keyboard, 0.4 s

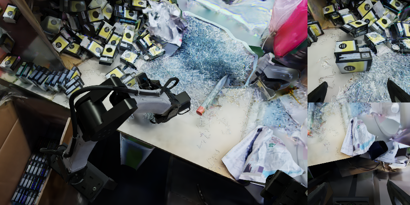R 295 499 14, 25 89 38, 82 2 -58, 92. L -60 744 401, -53 38 76, 82 1 57, 92. Camera 800, 0 91 41, 100 0 0

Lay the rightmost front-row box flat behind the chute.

L> a19 f13 w20 q3
